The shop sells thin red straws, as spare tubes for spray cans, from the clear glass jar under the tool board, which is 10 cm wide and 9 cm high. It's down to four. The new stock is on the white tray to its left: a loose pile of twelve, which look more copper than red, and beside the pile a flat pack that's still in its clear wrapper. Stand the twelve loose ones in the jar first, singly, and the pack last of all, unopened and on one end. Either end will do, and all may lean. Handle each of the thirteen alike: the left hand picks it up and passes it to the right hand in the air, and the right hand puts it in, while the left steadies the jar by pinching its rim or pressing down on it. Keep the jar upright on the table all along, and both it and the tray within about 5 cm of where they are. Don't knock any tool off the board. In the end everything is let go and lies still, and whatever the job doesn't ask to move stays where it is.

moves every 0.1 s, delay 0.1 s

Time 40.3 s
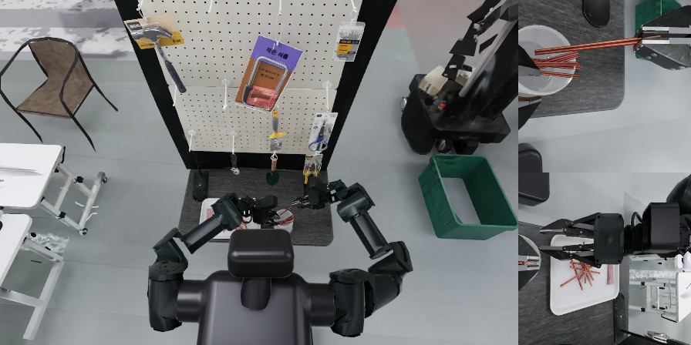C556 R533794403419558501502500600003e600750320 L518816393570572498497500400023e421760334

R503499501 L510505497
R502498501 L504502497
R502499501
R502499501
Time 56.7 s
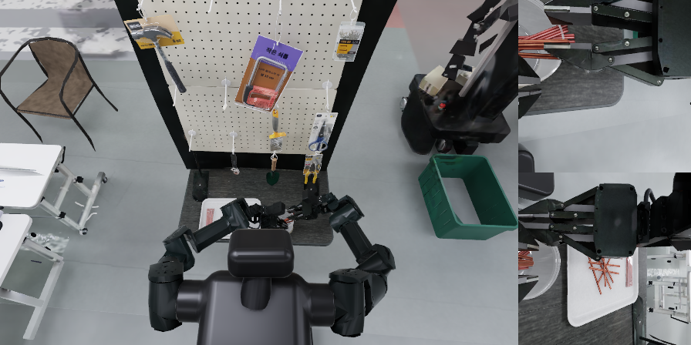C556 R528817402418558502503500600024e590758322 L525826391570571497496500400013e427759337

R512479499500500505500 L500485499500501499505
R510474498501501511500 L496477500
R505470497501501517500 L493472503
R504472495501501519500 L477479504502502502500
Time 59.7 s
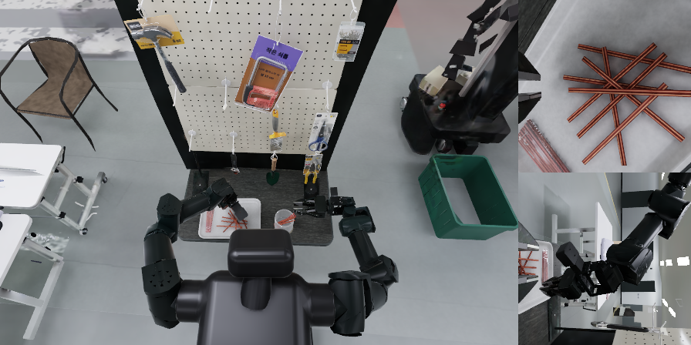C556 R532790399401509505505500600024e591761315 L453835424483596522423500436014e420737353

L509522484
L507522489
L502516494
L500511497
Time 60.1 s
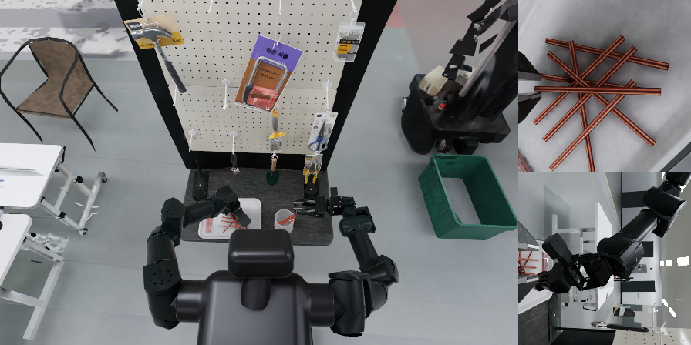C556 R532790399401509505505500600024e591761315 L456842419483596521423500437014e422740351

L500507499500501501486
L500504498500501501486
L500503498500501500494
L500502498
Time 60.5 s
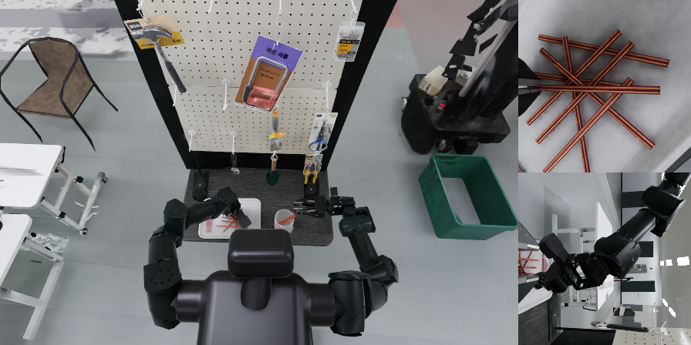C556 R532790399401509505505500600024e591761315 L456843419483596522422500437003e423741351

L499502497
L500502497
L500502498
L500502498
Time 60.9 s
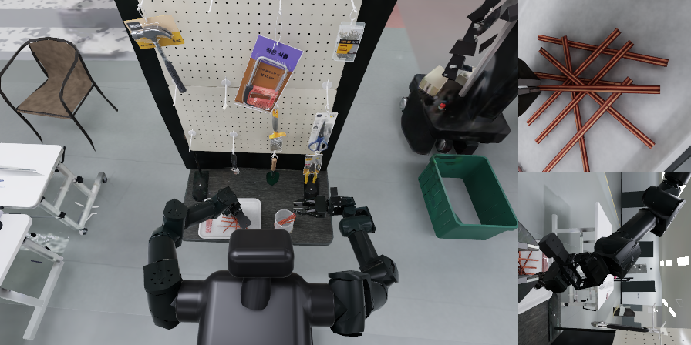C556 R532790399401509505505500600024e591761315 L456843419483596522422500437003e423741351

L500502498
L500502499
L500495499
L500489499
L505475499
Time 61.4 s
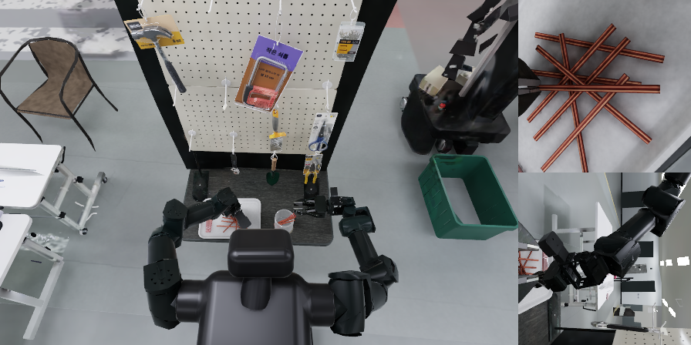C556 R532790399401509505505500600024e591761315 L456843418482596521422499438003e422741351

L510464501
L533452494498497497498
L550445485496493494498
R492496500500500496500 L563445481490484484498
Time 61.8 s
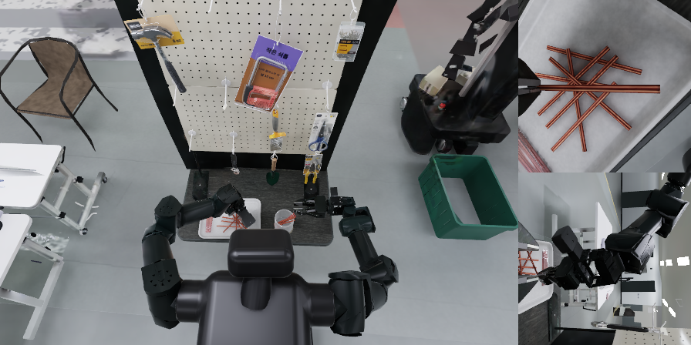C556 R532790399401509505505500600024e591760315 L463830413482597516425497434003e417737352

R484492501500500492500 L563449478483475477498
R471485499500498485500 L547460482483471473498
R463481499499498480500 L536471482484470470498
R458474499501497480500 L515486491487469468498e474529472
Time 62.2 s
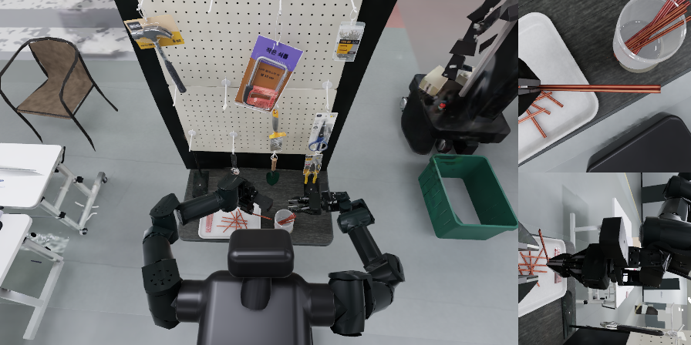C556 R525787400404526506507501600024e595757315 L486812403514599492453500412003e416738351

R458476498501497480500 L505494499491470467498e471534463
R464479498500498482500 L497500500493474473498
R470481499500498485500 L497500500496480480498
R481489499501498493500 L500498500499490489498
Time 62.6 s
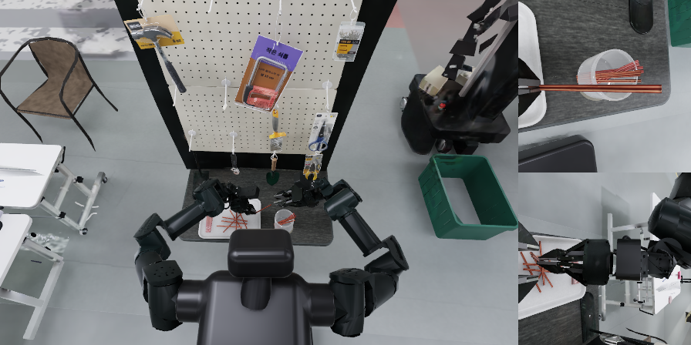C556 R512780401414550505506500600024e597751322 L489810402553585493487500401003e407748340

R491495498 L498499500500497497498
R498502498 L500496503
R498502498 L500496504
R498501498 L499497503
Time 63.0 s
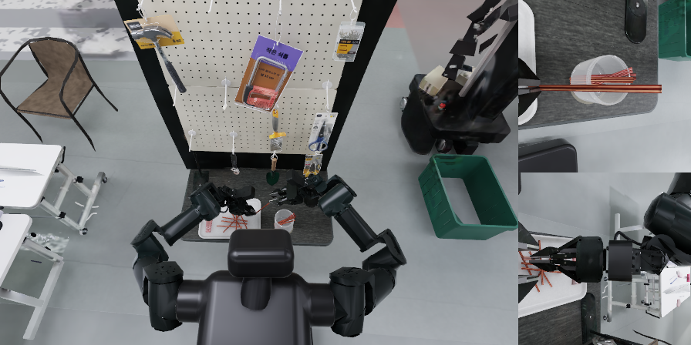C556 R508777401417555504504499600024e596750325 L489810401561579497495499400003e405751336

R499501498 L499497503
R499501498 L500497503
R499501499 L500498502
L500498501
hold
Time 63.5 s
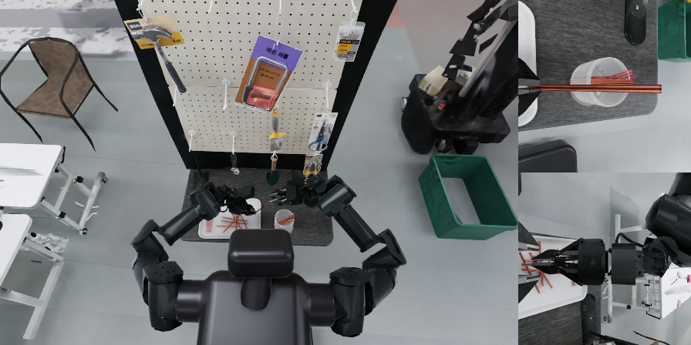C556 R508777401417555504504499600024e596750325 L489810402561579497496500400003e405751336

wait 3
R497504500
R495508500
R492514499
R491518500
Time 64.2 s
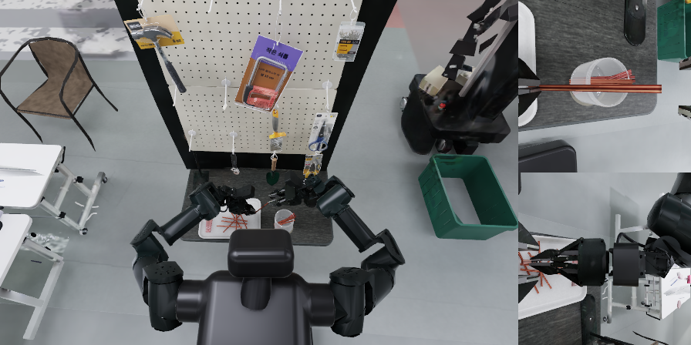C556 R506779401417555504504499600024e595751326 L489809402561579498496500400003e405750336

R491517499
R493513499
R497507500499501499476
R499503500499501499476
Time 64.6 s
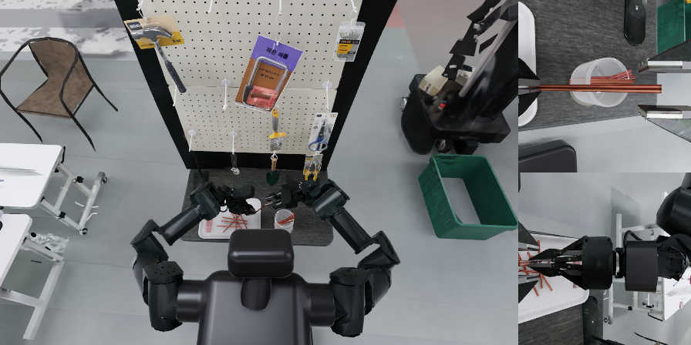C556 R503785401417555504504500600019e592753326 L489809402561579498496500400003e405750336

R500501501500500500487
hold
L500500500500500500522
L500500500500500500522
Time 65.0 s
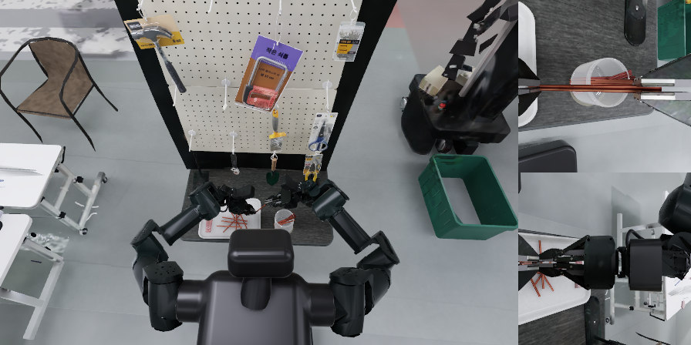C556 R503786401417556504504500600003e592753326 L488809402561579498496500400005e405750336

L499498500500500500516
L497496500
R510502500 L498495500
R521505500 L501496499500500499500
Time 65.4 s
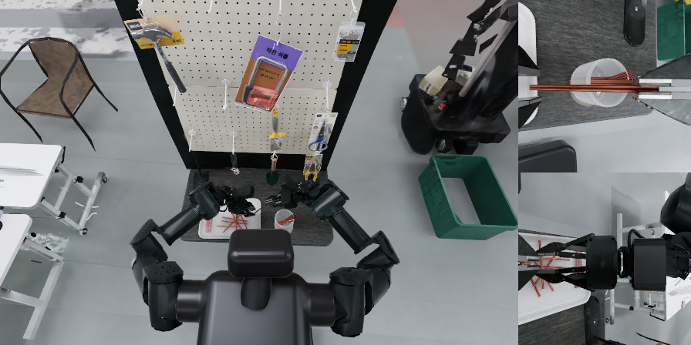C556 R503786401417556503504500600003e593753325 L488808402561579498496500400023e405750336

R537511501 L521503492499501497500
R546512501500500499498 L538510487499500496500
R551514501 L551517480499501495500
R550513502500500498498 L552519479499501495500
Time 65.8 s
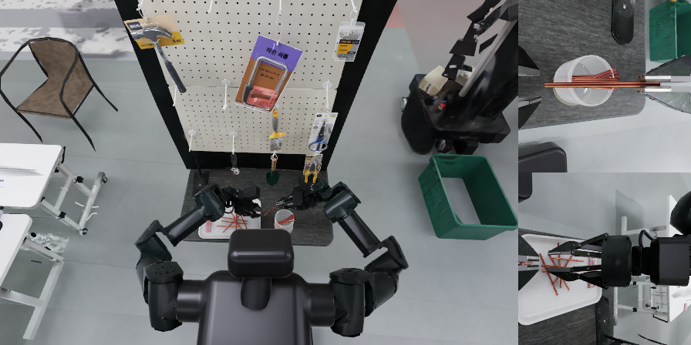C556 R517789400417556503503499600003e598751321 L498809400564576498496501400023e409753336

R545512501 L552519479498501495500
R540510502 L552518480498501495500
R524507501 L537514485499500497500
R511503501 L524510488499500498500
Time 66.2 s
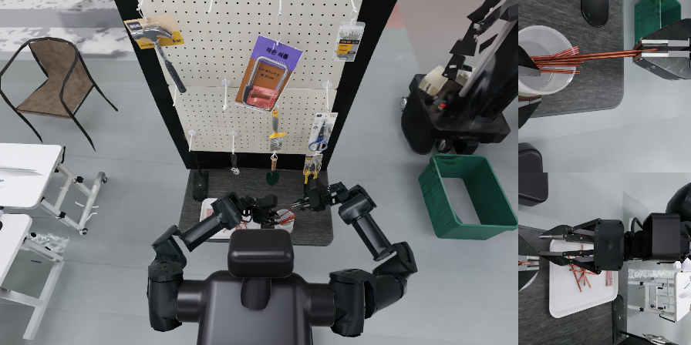C556 R533793401418557502502499600003e603749318 L518815393570572498496501400023e420759335

R502500500 L510506494
R502500500 L503504496
R502500500 L500503498
R502500501 L500503498
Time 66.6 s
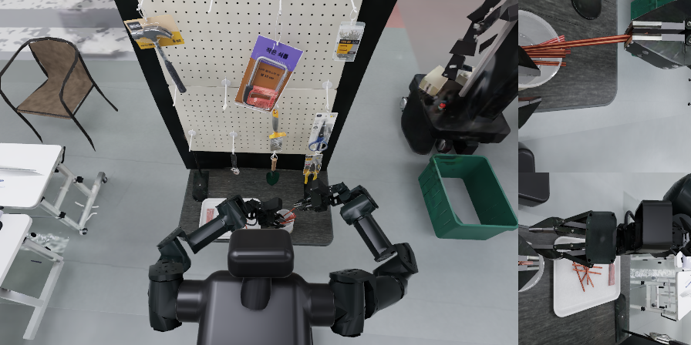C556 R535794401418557502502500600003e603749318 L522816392571571497496500400023e424760335

L500503498
L500503498
L500502498
hold
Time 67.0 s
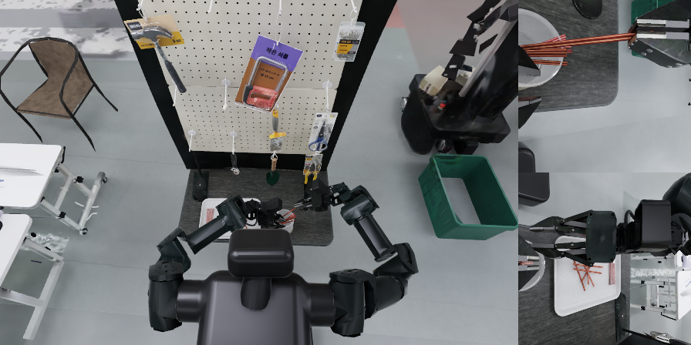C556 R535794401418557503503499600003e603749318 L522817392571571497496500400023e424760334

hold
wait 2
L504507500
L507513500
L507520499
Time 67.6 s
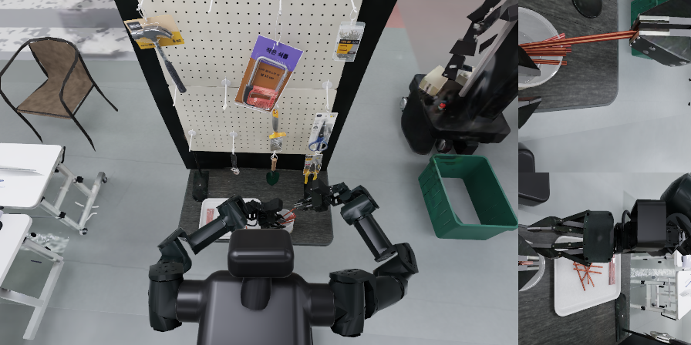C556 R535794401418557502503499600003e603749318 L523819391571571497496500400023e425761334

L507522499
L503515499499500500477
L501506499500500500477
R500504500 L499501500500500500487
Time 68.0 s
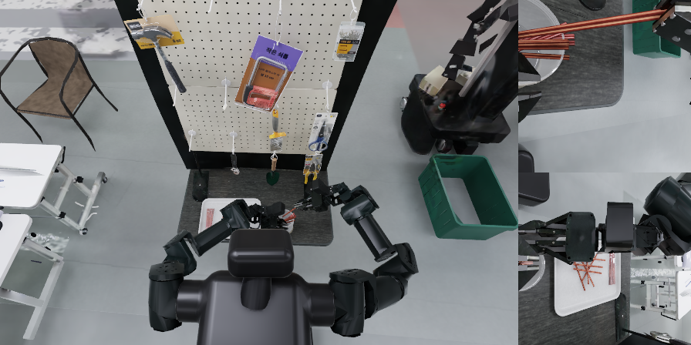C556 R535794401418557502503499600003e603749318 L525825391571571497496500400008e429762334

R500509500 Le498496505
R497521499 Le497495506
R495531498 L497501502
R491538497 L497501502
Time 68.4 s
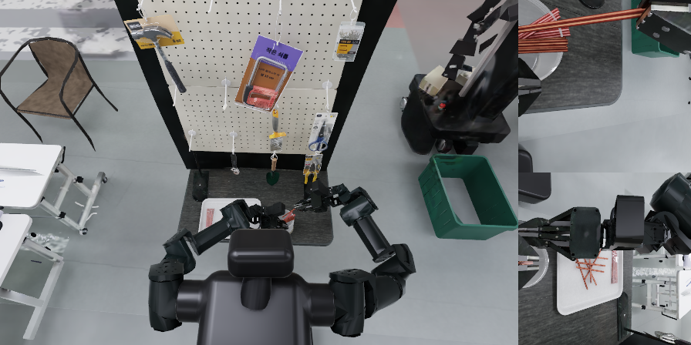C556 R535799401418557503503498600003e601751318 L526825390571570497495500400004e428761335

R488541498 L498501502
R486535498 L499501501
R487528498
R490518500
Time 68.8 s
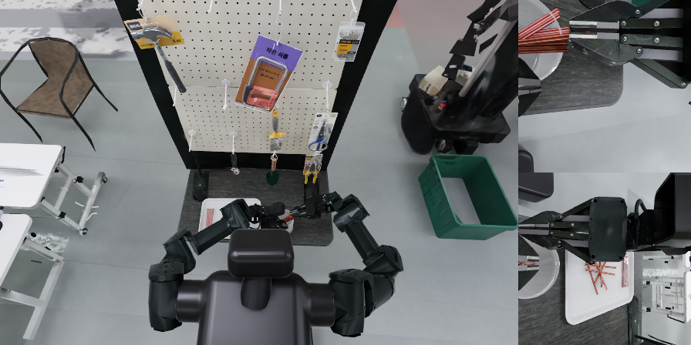C556 R531812401418557503503499600003e595755320 L526825391571570497496500400004e428761335

R492513499
R496506500499500500522
R498503500499500500522 Le498495505
R499501500500500500516 Le498495505
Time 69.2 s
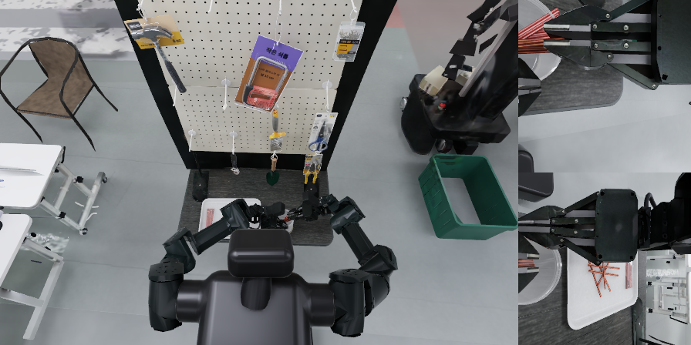C556 R528817401418557502503500600007e591757321 L526825391571570497496500400004e428760335

hold
hold
hold
hold
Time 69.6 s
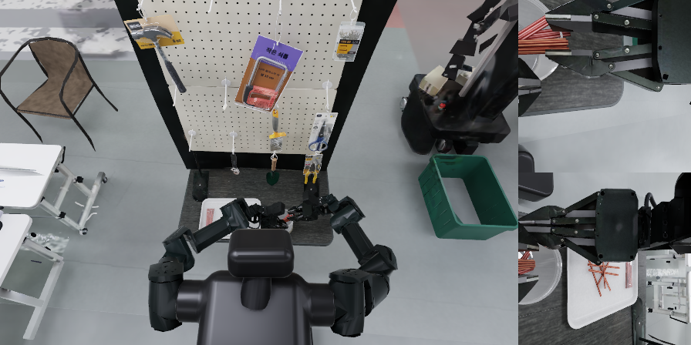C556 R528817401418557502503500600023e591757321 L525825391571571497496500400004e427759336

hold
R502497499 L500500499500500500521
R506493500 L500500499500500500521
R511486500500500502500 L499493499500500500516
R512479500500500504500 L500484501
R509473499501501511500 L496476503
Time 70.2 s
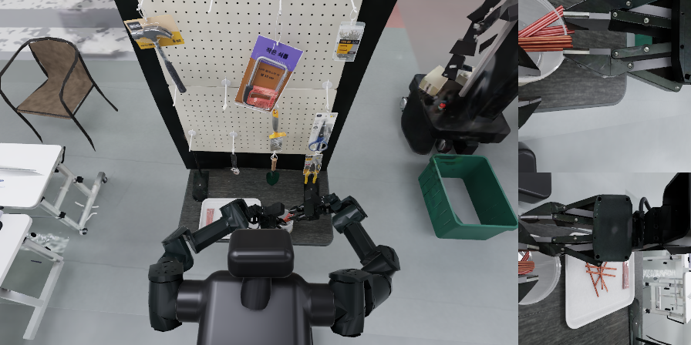C556 R529815401417556502502500600023e593756320 L524826390570571497496499400023e427759336

R505469499501501517500 L493471503
R505472498501501519500 L478479504501501500500
R504472499501502520500 L465487504501501501500
R503473498500501520500 L444495505501500506490
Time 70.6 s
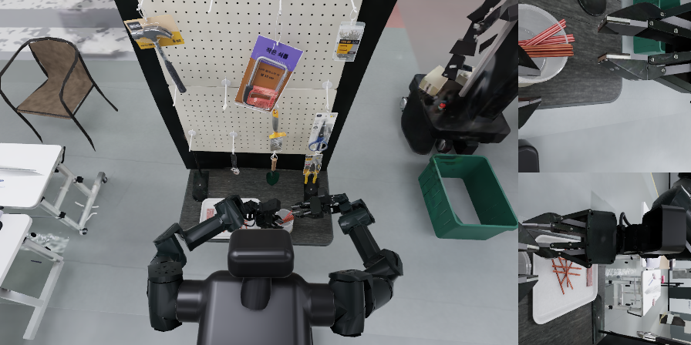C556 R531800400406533503503499600023e594757317 L518818391570572496495499400023e418756336

R503473498500501519500 L433496505501501509490
R503480500501502513500 L426496509502501512494
R503489500501501507500 L425496510502501514500
R501495500500500503500 L425500512502501514500
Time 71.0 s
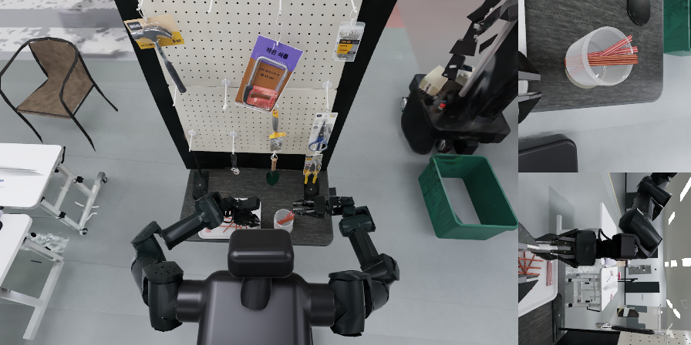C556 R532791399401511504504500600023e591760316 L489818393558581496495499400014e403750334

R501498501 L425504515502502514500
L425515515501502514500
L425525516502501514500
L434531513501500512500
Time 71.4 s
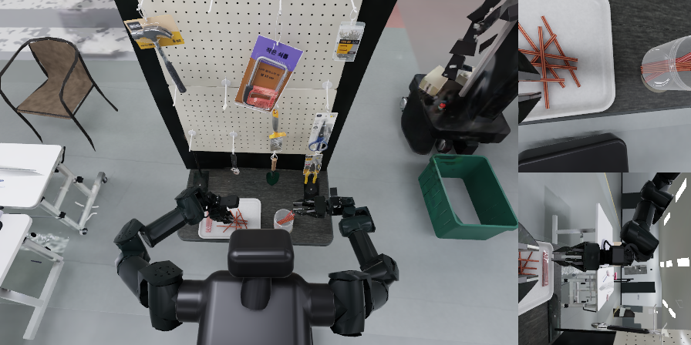C556 R532791399401509504504500600023e591760316 L458823398540592497492500400014e393743333

L444531511500500511500
L467522508500501507500
L487514505501501503500
L500505503e505506500
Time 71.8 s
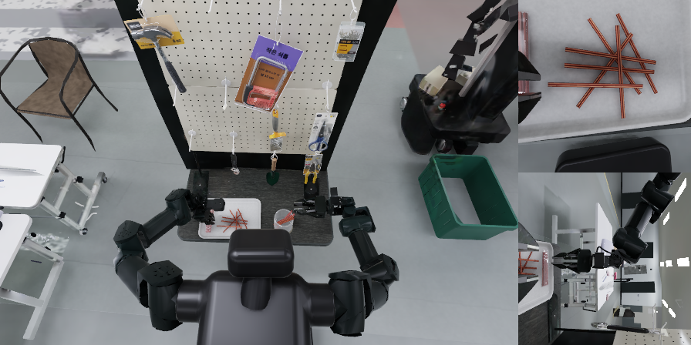C556 R532790399401509504504500600023e591760316 L438833402528596497492499400014e392742333

L502500502
L505499500
L503499500
L503499500
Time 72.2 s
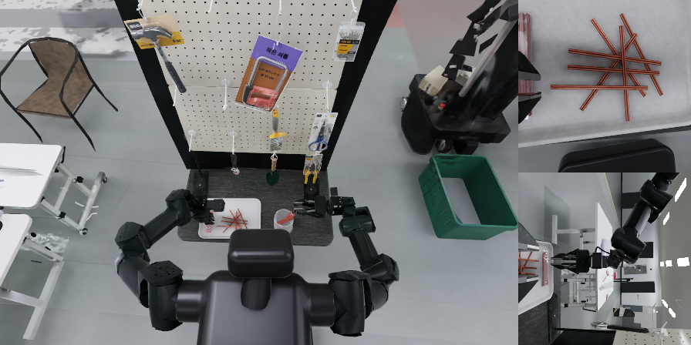C556 R532790399401509504504500600023e591760316 L438835402527596498492500400014e393743332

L504498501
L503499501
L502499501
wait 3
L505502500
L510505499
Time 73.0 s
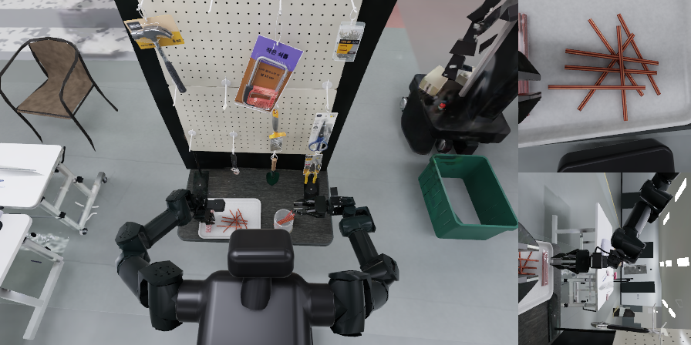C556 R532790399401509504504500600023e591760316 L439835403527596498491500400014e394744333

L515512499
L517519497
L514521496
L508521496
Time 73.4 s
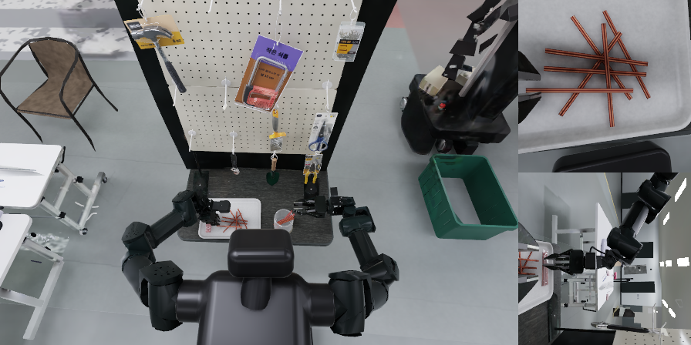C556 R532790399401509504504500600023e591760316 L445839403528596498491501400014e398746334

L502516497
L500512497
L499507498499500500485
L499504498499500500485
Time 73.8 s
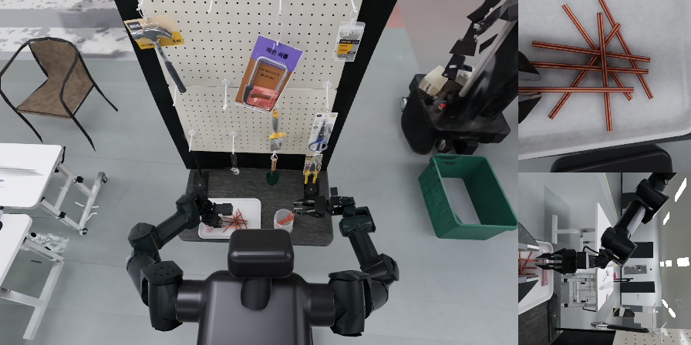C556 R532790399401509504504500600023e591760316 L446844402528596498491500400010e401748335

L499503498500500500494
L499502498
L499502498
L499502498
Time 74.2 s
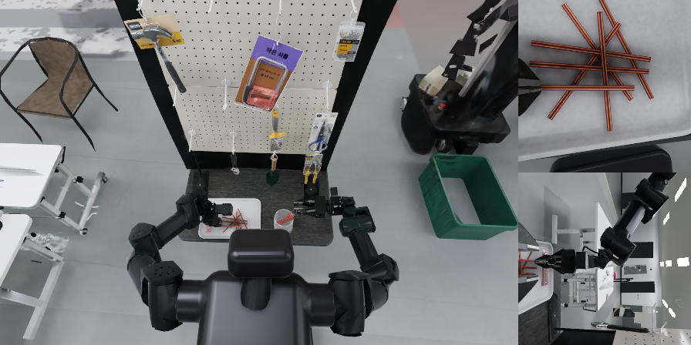C556 R532790399401509504504500600023e591760316 L446844403528596498491501400003e401749335

L499502498
L499502498
L499502498
L500502498
L500496498
L499490498
R498500500 L503477500
R497499500 L508467503
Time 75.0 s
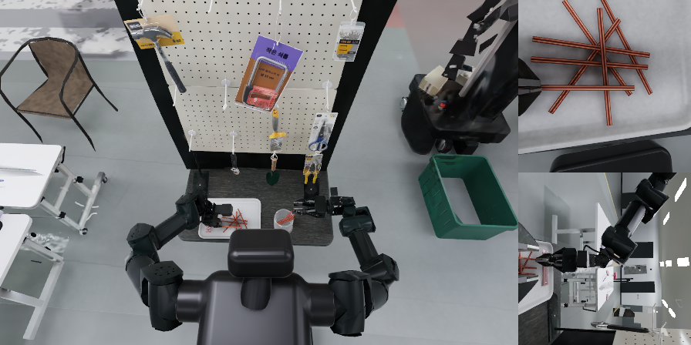C556 R532790399401509504504500600023e591760316 L446843401527596497491499400003e400748334

R488496501 L531453505501500495498
R479494501 L549444504500500491498
R473493500 L561442504501500484498
R472493500 L563443506501498479498
